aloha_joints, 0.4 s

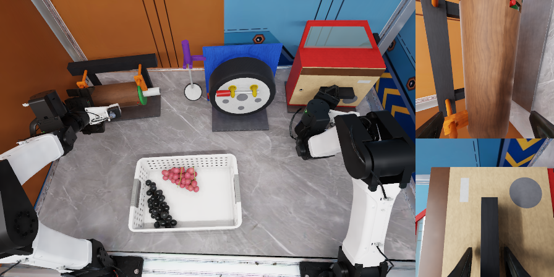R joints 7 128 57 72 45 90, 522 -364 109, 79 -61 -1, -1 0 -100, 38. L joints 18 94 52 11 19 95, 460 393 143, 87 -6 -48, -49 -7 -87, 98. Camera -5 -11 720, 50 7 -86, 3 -100 -6
[0.308, 1.641, 0.909, 0.199, 0.326, 1.652, 1.00, 0.123, 2.232, 0.987, 1.259, 0.780, 1.575, 0.39]

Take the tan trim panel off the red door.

[0.308, 1.641, 0.909, 0.199, 0.326, 1.652, 1.00, 0.125, 2.197, 0.984, 1.220, 0.783, 1.576, 0.00]
